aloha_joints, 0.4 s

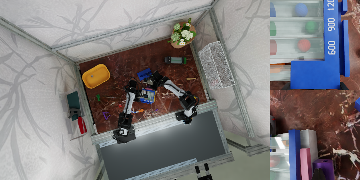R joints 26 120 81 -38 -34 -26, 341 -36 38, -9 58 -81, 80 -44 -40, 0. L joints -27 118 84 -64 30 90, 272 74 59, -34 -37 -86, -88 45 15, 59. Camera 285 116 1378, 5 -1 -100, -27 -96 0
[-0.472, 2.058, 1.458, -1.117, 0.515, 1.572, 0.63, 0.451, 2.097, 1.409, -0.672, -0.588, -0.449, 0.00]

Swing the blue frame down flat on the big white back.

[-0.469, 2.058, 1.443, -1.089, 0.524, 1.533, 0.50, 0.455, 2.108, 1.409, -0.676, -0.580, -0.444, 0.00]
